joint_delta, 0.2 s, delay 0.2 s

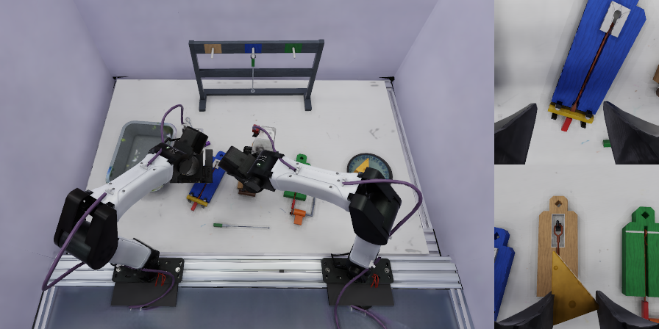R joints 60 101 78 -47 43 62, 268 -22 122, 70 -13 -70, -18 -98 1, 44. L joints -28 82 54 -39 -11 -26, 263 177 78, 41 -2 -91, -1 -100 2, 73. Camera -148 8 966, 46 1 -89, 0 -100 -1

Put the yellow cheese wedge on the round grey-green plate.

R419379350586473413456 L306448425633336390501
